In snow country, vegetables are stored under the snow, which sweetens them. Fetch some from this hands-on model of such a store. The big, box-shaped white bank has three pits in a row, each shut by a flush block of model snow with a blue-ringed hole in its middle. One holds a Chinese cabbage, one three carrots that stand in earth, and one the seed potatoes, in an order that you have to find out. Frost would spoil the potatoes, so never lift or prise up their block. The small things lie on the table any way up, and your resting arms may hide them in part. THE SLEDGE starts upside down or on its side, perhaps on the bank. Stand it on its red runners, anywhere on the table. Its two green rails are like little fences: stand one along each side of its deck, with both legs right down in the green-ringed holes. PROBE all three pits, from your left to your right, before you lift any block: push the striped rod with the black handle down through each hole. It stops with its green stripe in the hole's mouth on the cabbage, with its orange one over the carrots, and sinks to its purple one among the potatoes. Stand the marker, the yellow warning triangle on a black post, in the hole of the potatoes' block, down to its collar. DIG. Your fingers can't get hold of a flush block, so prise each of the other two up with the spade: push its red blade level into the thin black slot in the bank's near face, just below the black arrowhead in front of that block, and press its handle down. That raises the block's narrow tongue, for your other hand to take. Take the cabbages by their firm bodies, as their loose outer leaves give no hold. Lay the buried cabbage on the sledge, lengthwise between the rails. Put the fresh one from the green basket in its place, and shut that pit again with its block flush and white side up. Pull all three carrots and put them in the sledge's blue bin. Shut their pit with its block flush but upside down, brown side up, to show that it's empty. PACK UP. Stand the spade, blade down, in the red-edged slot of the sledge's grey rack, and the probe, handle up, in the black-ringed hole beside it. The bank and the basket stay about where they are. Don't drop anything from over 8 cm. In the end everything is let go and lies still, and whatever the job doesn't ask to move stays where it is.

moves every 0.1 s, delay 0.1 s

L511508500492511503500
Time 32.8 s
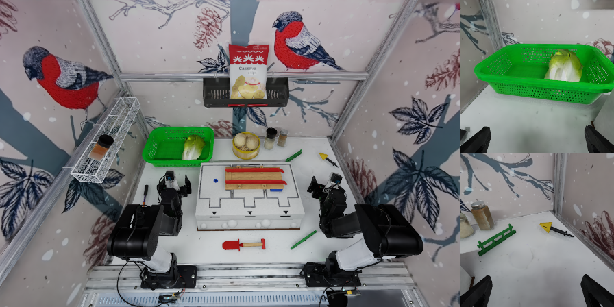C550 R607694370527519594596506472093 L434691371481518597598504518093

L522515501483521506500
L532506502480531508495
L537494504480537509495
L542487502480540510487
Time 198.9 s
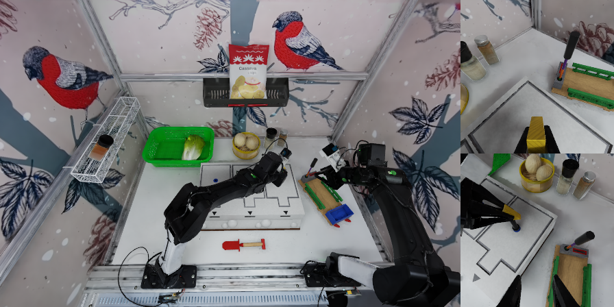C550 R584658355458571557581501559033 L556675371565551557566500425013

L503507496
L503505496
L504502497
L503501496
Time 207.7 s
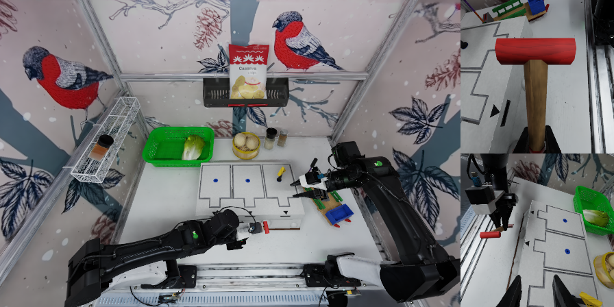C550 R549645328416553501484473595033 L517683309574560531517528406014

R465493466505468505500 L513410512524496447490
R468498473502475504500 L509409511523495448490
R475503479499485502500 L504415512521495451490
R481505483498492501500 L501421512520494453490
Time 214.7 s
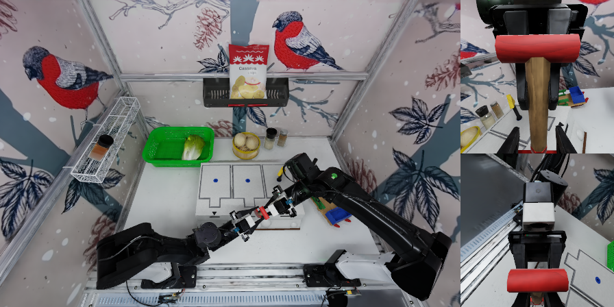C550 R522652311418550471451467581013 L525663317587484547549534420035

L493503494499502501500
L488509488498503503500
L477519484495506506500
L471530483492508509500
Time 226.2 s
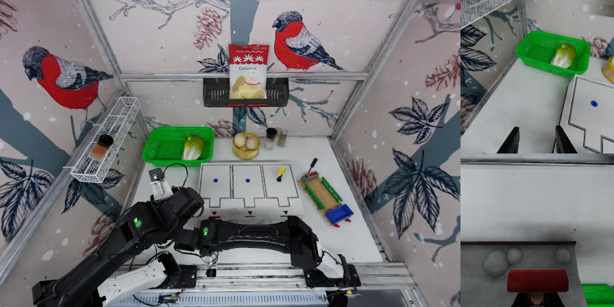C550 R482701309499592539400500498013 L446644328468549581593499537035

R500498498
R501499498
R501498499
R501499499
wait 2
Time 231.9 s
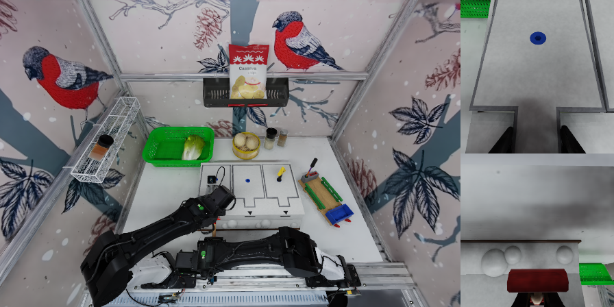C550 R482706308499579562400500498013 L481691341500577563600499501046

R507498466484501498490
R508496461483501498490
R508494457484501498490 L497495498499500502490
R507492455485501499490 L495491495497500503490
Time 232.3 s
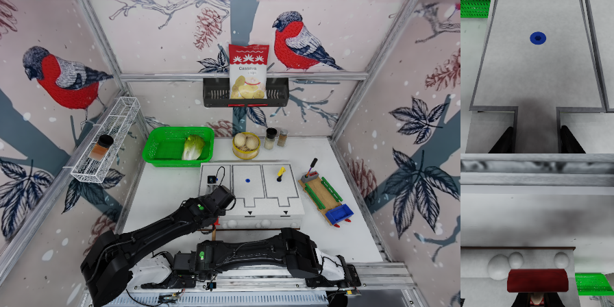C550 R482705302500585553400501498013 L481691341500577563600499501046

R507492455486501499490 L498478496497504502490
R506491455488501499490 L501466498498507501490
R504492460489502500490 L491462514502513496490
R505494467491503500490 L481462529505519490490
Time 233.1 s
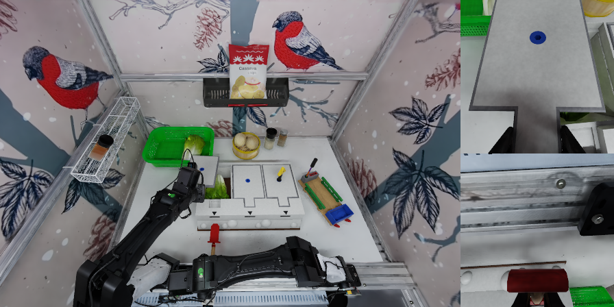C550 R485702285501593536400497509013 L457685352510579561599494491046

R554485499484543512490 L455495519526525494490
R554482505484545514490 L452496509530523497490
R555483510485545513490 L456507488526518502490
R555484512485545513490 L460514472522513506490
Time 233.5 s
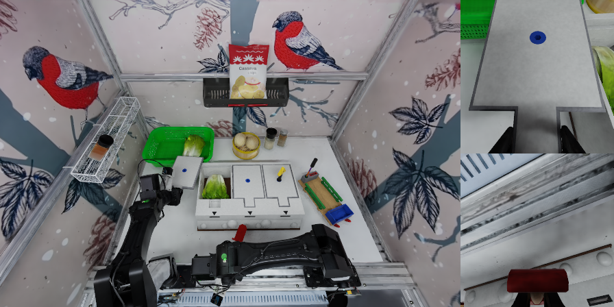C550 R501697288503596526410491543013 L436693352518572568598490485046

R555485517485544513490 L467514465511508509490
R556484520486544513490 L470515463501503510490
R556483523487543514490 L477511479499502509490
R555483524488542514490 L484510491501503507490
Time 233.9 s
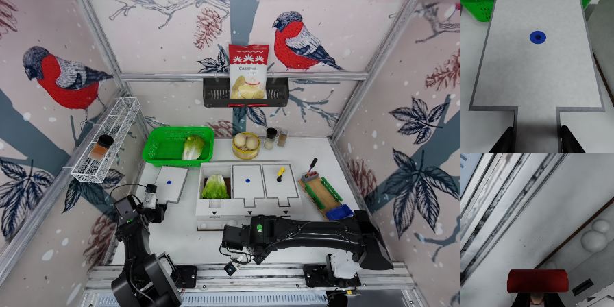C550 R520691299498599516439486578013 L421701340510570570599498487046

R555484526489540514490 L493515503504504504490
R554485527490540515490 L495519508507503503490
R554486526490539515490 L498520511508503503490
R553487524491538516490 L497517512509502503490
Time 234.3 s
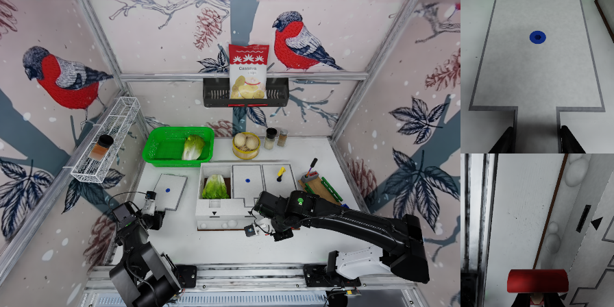C550 R538683313488598515481483597013 L419711336510574566599499486046

R550488524492537517490 L497509513509502503490
R547489524493536518490 L497504512509502502490
R544489525495536520490 L499500511508502501490
R542490527497535521490 L502504507506502499490
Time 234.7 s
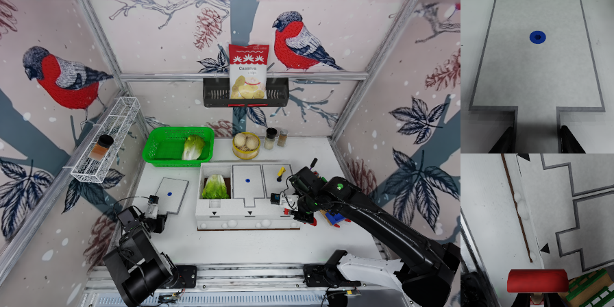C550 R558677326480596521527485595013 L419718336510574567599500486046

R540490527499534522490 L503502505504501499490
R537489529501533523490 L503500503503501499490
R530491526502528521490 L503498502
R524491524503524519490 L503498501
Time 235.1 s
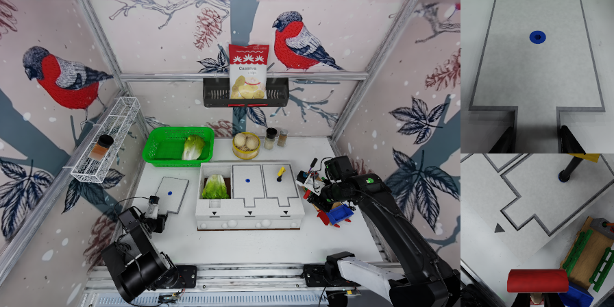C550 R577673336477592532566491575013 L418719337510572569599500485046

R515493519503517516490 L503498501
R509494515503512513490 L503498501
R500495511502507510490 L503498501
R494495508502503509490 L503498501
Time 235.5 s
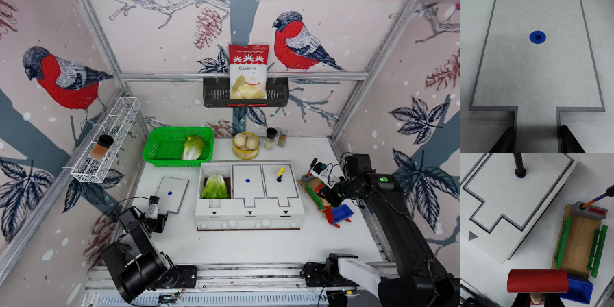C550 R587672341476589538581496559013 L418719337510572569599500485046

R490495506502501508490 L503498501
R490496506502500507490 L503498501
R490496505502500507490 L502499501
R491496506502500507490 L502498501
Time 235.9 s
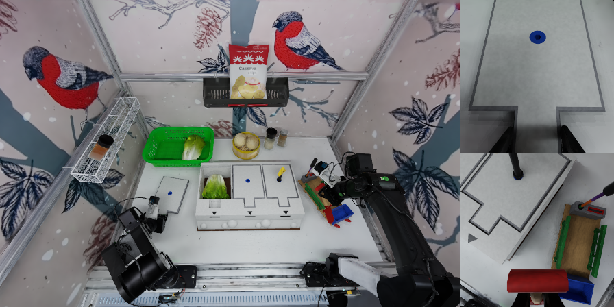C550 R586672341475589538581498558013 L418719337510572569599500486046

R492496505502500506490 L501498501
R494498503502500504490 L502498501
R497498502 L501499501
L501498501
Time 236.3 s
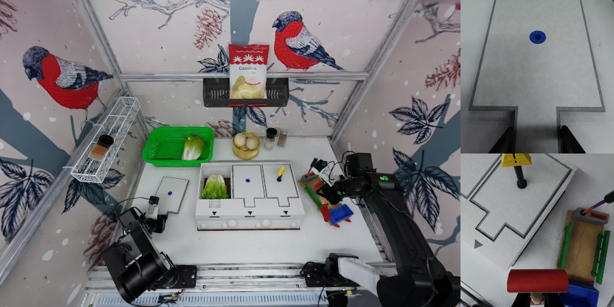C550 R584671343470587540581501558013 L419719337510571569599500486046

L501498501
L501498502
R500501498 L500498502
R501501498 L499498502
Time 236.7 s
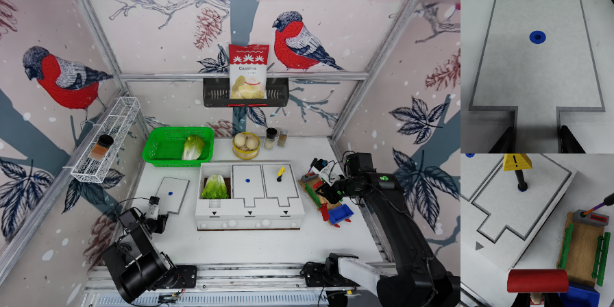C550 R584670343470586540581501558013 L419719337511571569599499485046

R501501498 L499498502
R501501499 L499498502
R500501498 L498498502
R501502499 L498498502
R501502499 L498498502
R501502499 L499499502
R500502499 L498499502
R501503499 L498499501
R501502499 L498498501
L499499501
L499499502
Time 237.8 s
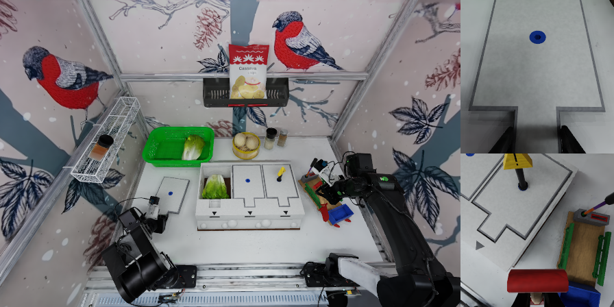C550 R584671342470587540581501558013 L419719337511571569599499485046

L499499502
hold
hold
hold
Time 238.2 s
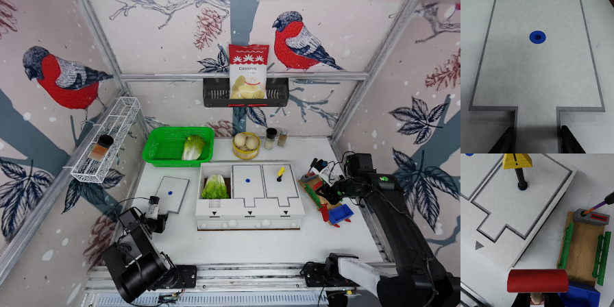C550 R584671342470587540581501558013 L419719337510571570599500485046

hold
R495503493499494495490 L500500500500500500520
R491505486498488490490 L500500500500500500520
R480508475497478484490 L506498488497502497519
R473511466496472480490 L514498474494504494500
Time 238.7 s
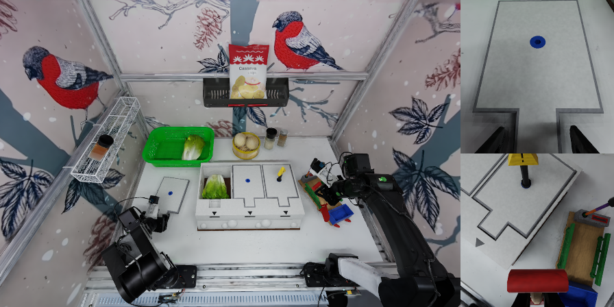C550 R582671341472588538577497564013 L419718338511570571599500485064

R469513461496467478490 L519489462493506493500
R471514459496466477490 L522484455492508492500
R473515459497466477490 L537482454491516490500
R474515460498466477490 L554484454489523487500
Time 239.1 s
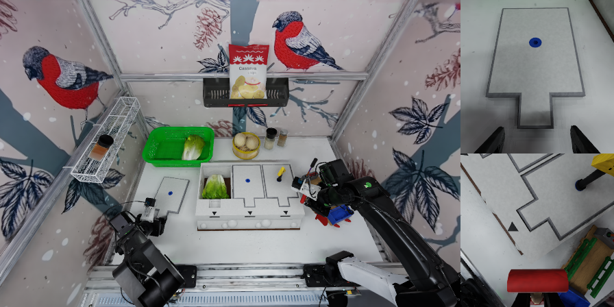C550 R568674328478594527542484590013 L419709330513570570598500482064

R475515460500466478490 L575490456487532484500
R476515461501465479490 L585493456487537482500
R476516461501465479490 L587495458488540480500
R475517461502465479490 L586495460489540480500
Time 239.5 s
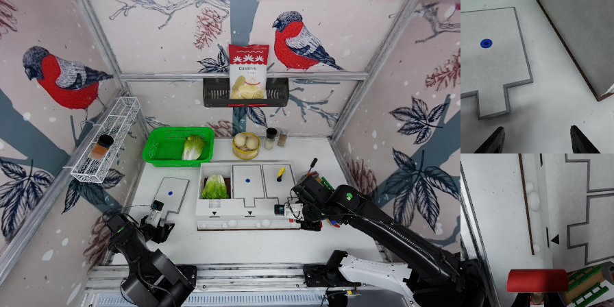C550 R557677316484596521504479598013 L434705323537572559589490456064

R475518462503464479490 L582494462490539479500
R474517463505463480490 L578493463491537478500
R474517464506462481490 L575493465492535478500
R472516465507461483490 L573493467493534478500
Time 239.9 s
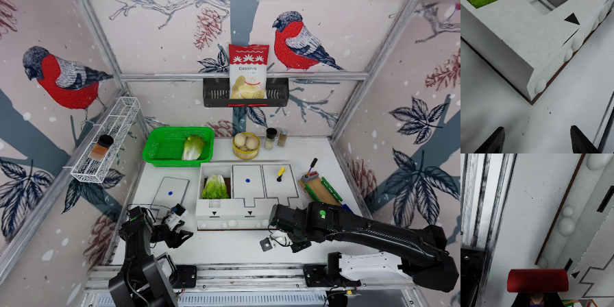C550 R546682302493598519459480589013 L457703316568566532560476423064

R469516468508460485490 L573492470494531480500
R466515470509459487490 L571491476495528482500
R465516472510458488490 L563489484497521486500
R465517473510457488490 L555489491499515490500
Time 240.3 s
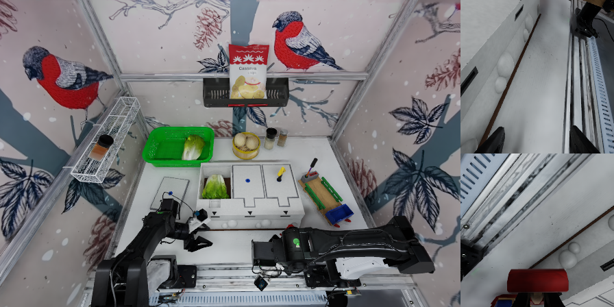C550 R536689289500597523423485562013 L481701308585553498518468407064

R465517476510456488490 L539493492499509495500
R465518478511456488490 L527498490498507498500
R467517488511458489490 L512503491496502500500
R469517496510459489490 L503506493496500502500
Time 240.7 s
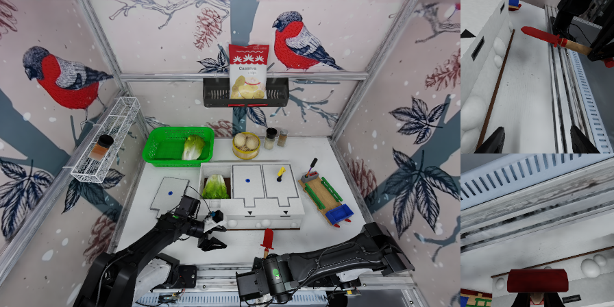C550 R526696280500595531403492523013 L494697305587547487501471404064

R479511514508472491490 L498509494495498503500
R487506527505483494490 L496510492495499503500
R495501530504492496490 L496510492496499503500
R500500530503496497490 L496510491496500503500
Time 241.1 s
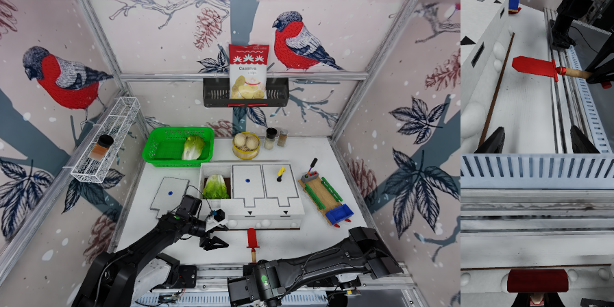C550 R519700282497593535400497498013 L495697306588546487502470405064

R504500523503497496490 L496509492497500503500
R506500518503498496490 L498505495498500503500
R506499513503499497490 L498504497
R506499508502498497490 L498503498
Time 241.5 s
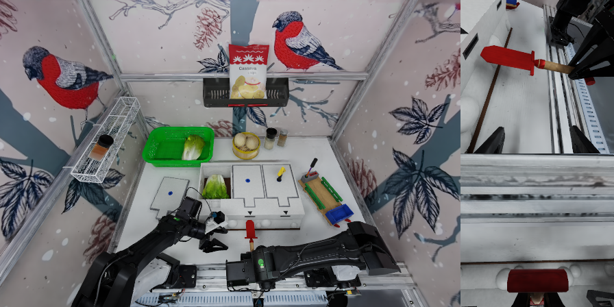C550 R519700290497593536400498498013 L495698304587547486502468405064

R506499505502498497490 L498502499
R506498503502498497490 L499501500
R506498503502499497490
R506498503502499497490
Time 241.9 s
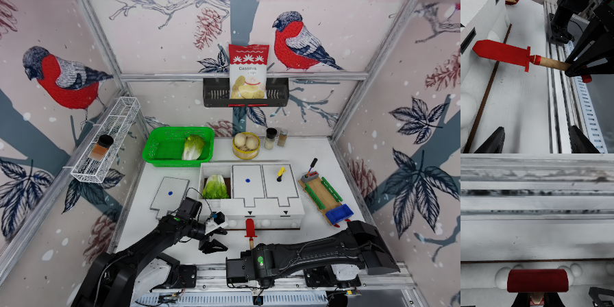C550 R519700291497593536400498498013 L494699303586549485503466406064

R506498503502499498490
R506498502502499498490
R506499501
R504500501
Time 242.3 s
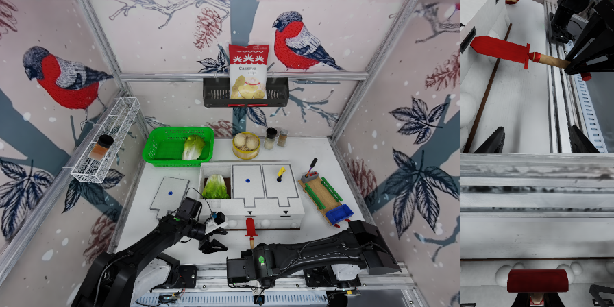C550 R519700291498593538400499497013 L494699303586549485503466406064

R503501500
hold
hold
hold
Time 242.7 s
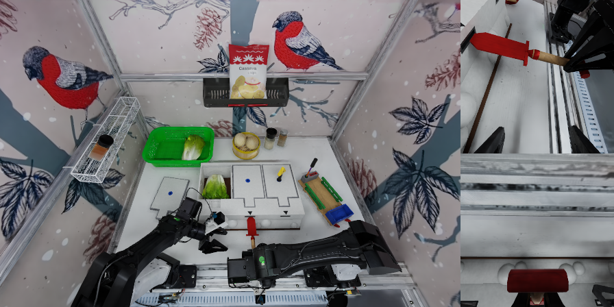C550 R520700292499592538400500497013 L494699303586549485503466406064

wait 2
R499500500
R498500501
R497500501
R497499502500501500490
R497499502
R497499502
R497499502
R497500502
R497499501
R497500501
R497500500
R499502500
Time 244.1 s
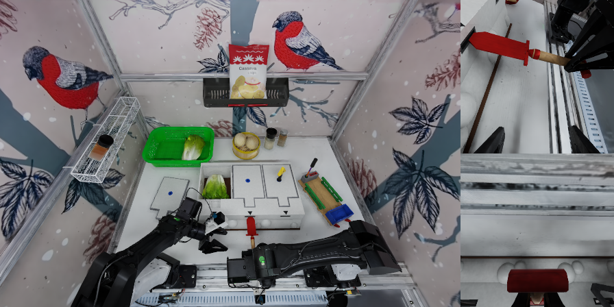C550 R520699292498592538400500497013 L494699303586549485503466406064

R500502500
hold
hold
hold
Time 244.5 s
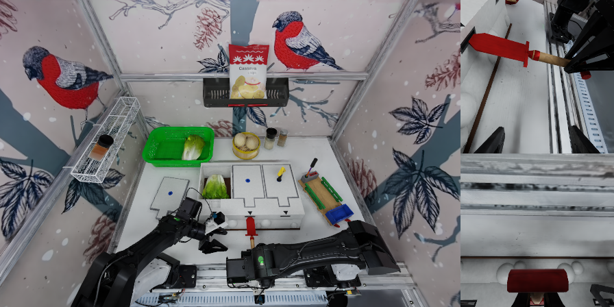C550 R519700292499592538400500497013 L494699303586549485503466406064

R501501500
R502501501
hold
R501501501
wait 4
R501501502500501500490
R500501503
R500501503500502499490
R499502503
R498503502
R498503502
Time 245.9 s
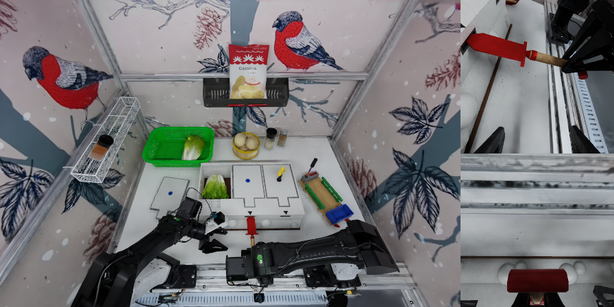C550 R520700293500592538400501498013 L494699304586549485503467406064

R498503501500501499490
R497504501
R497505500499501498490
R497505499
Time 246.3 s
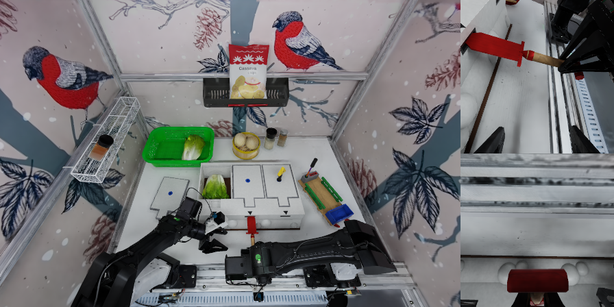C550 R520701294502592540400503499013 L494699304586549485503467406064

R497503498
R497502497
R497501497497501501490
R497499497497501501490
R497498498497501502490
R497496498497501502490
R496496499497501503490
R495495500497501503490
R495496502497500503490
R496496505497499503490
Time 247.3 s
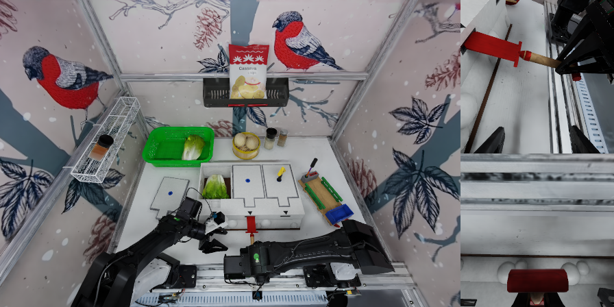C550 R519701295502591541400503500013 L494699304586549485503467406064

R498497506497498503490
R500497507497498502490
R500497505497498502490
R501498505497498501490
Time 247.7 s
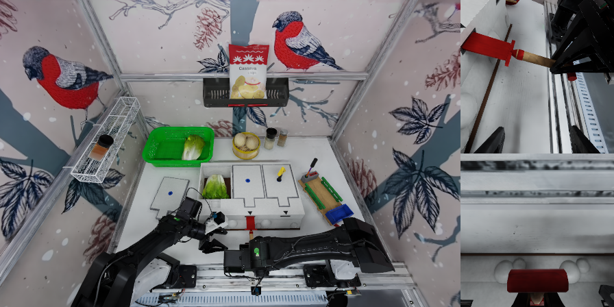C550 R519701298501592540400502500013 L494699304586549485503467406064

R500498503498498502490
R500498503498498502490
R500498504498498502490
R500498504498499501490
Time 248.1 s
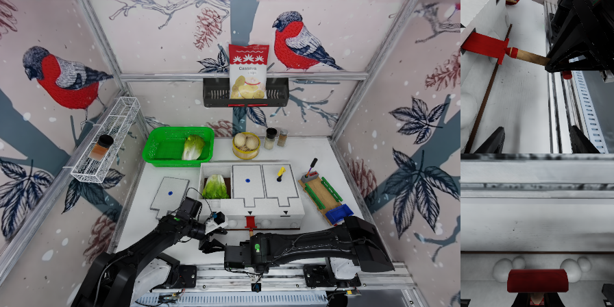C550 R519701300501592540400502499013 L494699304586549485503467406064

R500498504497499502490
R500498504497499501490
R500498503497499501490
R500498504498498501490
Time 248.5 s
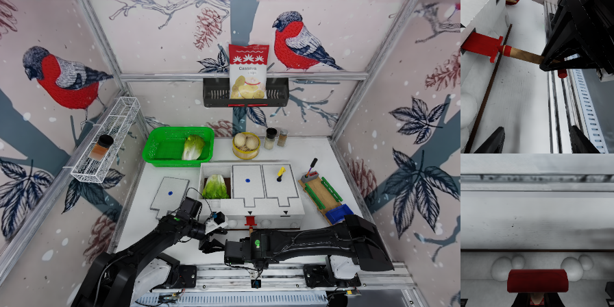C550 R519701302501592540400501499013 L494699304586549485503467406064

R500498505498498501490
R500498504498499502490
R499498505498499502490
R500498505498499502490
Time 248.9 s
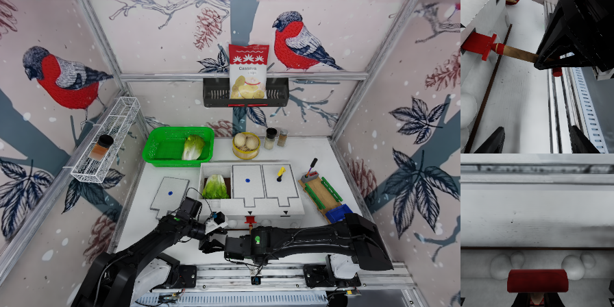C550 R519701305501592540400502499013 L494699304586549485503467406064

R500498504
R500498505
R500498505
R500498504
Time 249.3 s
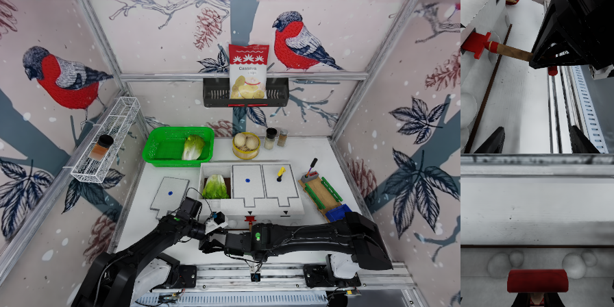C550 R519701306501592540400501499013 L494699304586549485503467406064

R500498505
R501499506
R500499505
R500499502
